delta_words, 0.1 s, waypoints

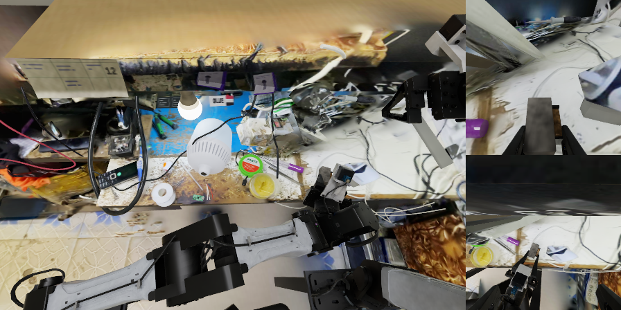R 333 257 253, -3 88 47, 100 0 6, 95. L 290 531 239, 34 33 88, 93 -1 -35, 35. Camera 560, 3 86 51, 100 -4 0

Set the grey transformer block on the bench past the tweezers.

R open 1 L left 8 down 22 away 2 ccw 2 tipleft 1 close 35
